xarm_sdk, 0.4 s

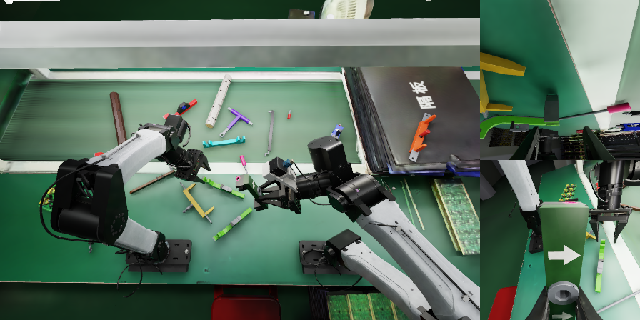R 134 -39 227, -8 91 -42, 96 -4 -27, 26. L 241 137 63, -16 -49 -86, 93 -37 4, 45. Camera 3 5 773, 38 2 -92, 1 -100 -2
right.set_servo_cartesian([134.4, -38.6, 226.6, -146.7, -60.1, 58.2])
right.set_gripper_position(231)
left.set_servo_cartesian([240.8, 137.3, 63.5, 177.3, 30.9, 67.0])
left.set_gripper_position(403)

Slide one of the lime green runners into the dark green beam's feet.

right.set_servo_cartesian([134.5, -38.6, 226.5, -146.7, -60.1, 58.2])
right.set_gripper_position(0)
left.set_servo_cartesian([233.4, 140.0, 64.1, 180.9, 31.2, 68.9])
left.set_gripper_position(412)
